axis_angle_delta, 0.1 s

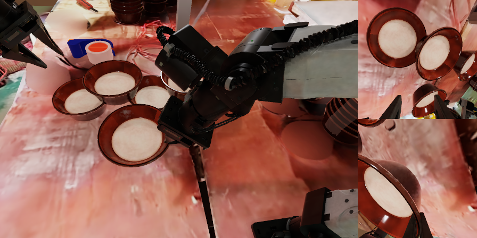R 199 -46 125, 17 38 -91, -38 -83 -41, 5. L 382 205 215, 14 -42 -90, 36 -82 44, 43. Camera -16 -14 465, 62 -13 -78, -13 -99 7

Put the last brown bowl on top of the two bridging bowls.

right position: 0.9 -0.3 4.4; rotation: -0.32 0.89 0.32 0.8; gripper: 0.0
left gripper: 4.3
